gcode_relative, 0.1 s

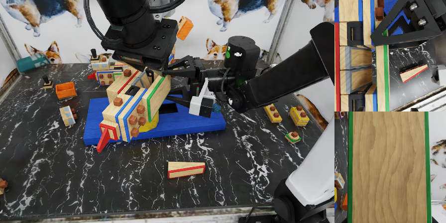R 263 -51 216, -7 100 0, 1 0 100, 64. L 187 -28 304, 41 -22 -88, -44 -90 1, 40. Camera -158 -35 505, 74 -4 -67, -6 -100 0

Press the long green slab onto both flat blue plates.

T1 G91 G1 X0.0 Y0.0 Z0.0 A0.0 B0.0 C0.0 S23.7
T2 G91 G1 X0.3 Y0.0 Z0.0 A0.1 B0.0 C0.0 S39.6
